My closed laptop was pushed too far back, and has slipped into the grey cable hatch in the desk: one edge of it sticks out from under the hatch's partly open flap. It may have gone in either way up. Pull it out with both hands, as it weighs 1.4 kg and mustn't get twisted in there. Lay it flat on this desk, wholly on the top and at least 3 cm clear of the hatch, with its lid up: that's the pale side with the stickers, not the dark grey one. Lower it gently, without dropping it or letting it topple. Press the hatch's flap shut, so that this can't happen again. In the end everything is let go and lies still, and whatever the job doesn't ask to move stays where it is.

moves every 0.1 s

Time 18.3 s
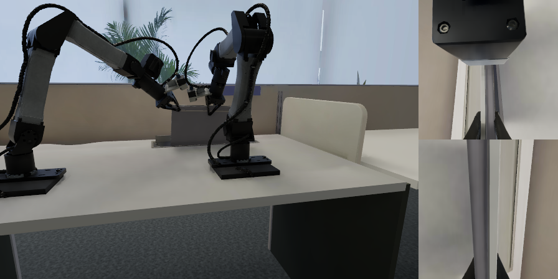C512 R502530511474589538481457588015 L472524502565561545518546413013

R507465473492500497490 L499465480494500500490
R507458471487500496490 L499457481492500499490
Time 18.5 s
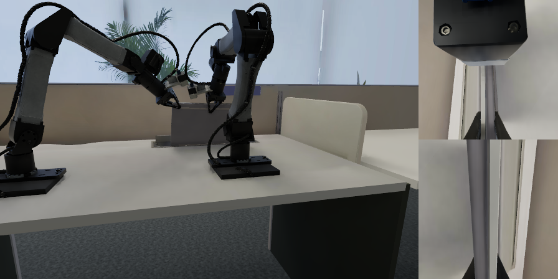C512 R502525509474590535481460589015 L472519500565562543518543411013

R508459467483500495490 L499455483490500498490
R508468461477499494490 L499460482488499497490
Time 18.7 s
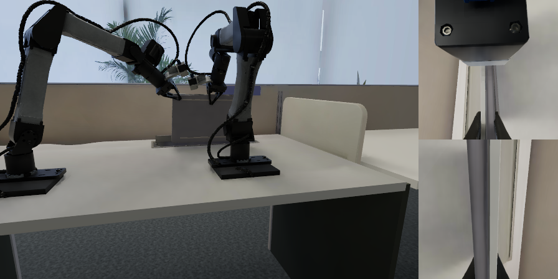C512 R503517508476591533480462590015 L473511499566562542519540410013

R507484459478499495490 L499475478490499498490
R508496456480500496490 L500486476492500498490
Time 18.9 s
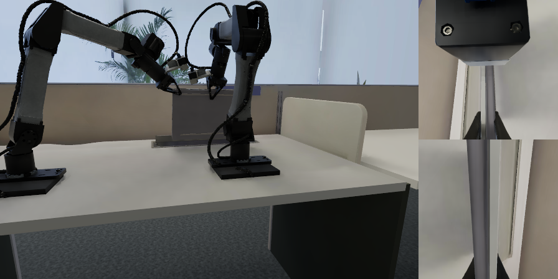C512 R504514506477593529479466592015 L473508497566564539520535409013

R507503461484501497490 L500493480496500499530
R505503467487501498490 L499492485498501499530
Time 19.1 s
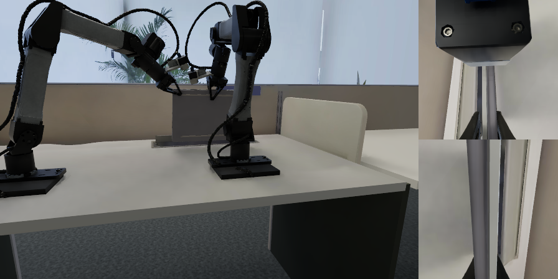C512 R504514503478594524478471593015 L474508495566565538520533408030

R504501473490501498490 L498491489500501499523
R503499479492501499490 L496491491
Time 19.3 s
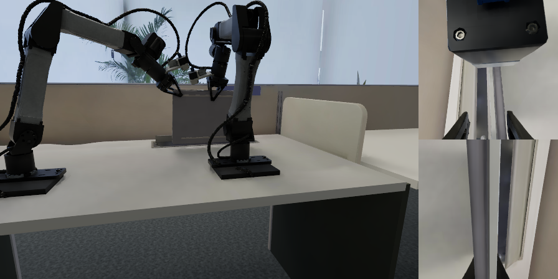C512 R504515502478595521478474594015 L474508495566565538520533408042

R503498483494502499490 L481487487498498499500
R503498484494503499490 L465483482497495499500
